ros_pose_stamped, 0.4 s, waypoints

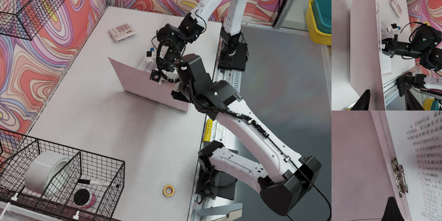R 271 -6 74, 29 68 -68, -33 -59 -73, 0. L 170 106 243, 40 -69 -61, -15 -70 70, 49. Camera 101 560 810, 13 -49 -86, -97 -25 0
right_pose: {position: {x: 0.2715, y: -0.0059, z: 0.0744}, orientation: {x: -0.890, y: 0.215, z: -0.066, w: 0.396}}
right_gripper: {position: 0.0000}
left_pose: {position: {x: 0.1700, y: 0.1059, z: 0.2431}, orientation: {x: 0.896, y: 0.013, z: 0.217, w: 0.387}}
left_gripper: {position: 0.0495}

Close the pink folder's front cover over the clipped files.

right_pose: {position: {x: 0.2878, y: -0.0257, z: 0.1741}, orientation: {x: -0.842, y: 0.166, z: -0.092, w: 0.505}}
left_pose: {position: {x: 0.1733, y: 0.0653, z: 0.2498}, orientation: {x: 0.892, y: 0.037, z: 0.233, w: 0.387}}
left_gripper: {position: 0.0501}
